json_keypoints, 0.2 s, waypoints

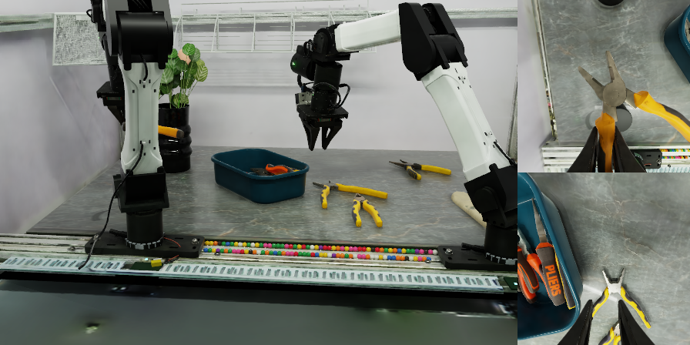R 372 -1 106, 22 10 -97, 41 -91 0, 29. L 234 396 168, 24 1 -97, -1 -100 -1, 18. Camera -854 29 394, 96 8 -28, 9 -100 0
{"right": {"points": [346.1, -12.8, 222.8, 362.1, 21.4, 106.3, 382.5, -23.3, 106.3]}, "left": {"points": [205.4, 395.0, 284.3, 233.6, 377.3, 167.5, 233.9, 414.8, 168.0]}}

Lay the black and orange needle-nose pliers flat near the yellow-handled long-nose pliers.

{"right": {"points": [323.0, 16.2, 236.1, 342.8, 54.9, 121.5, 365.7, 10.8, 121.3]}, "left": {"points": [205.2, 395.1, 284.3, 233.7, 386.1, 167.6, 233.9, 406.1, 167.8]}}
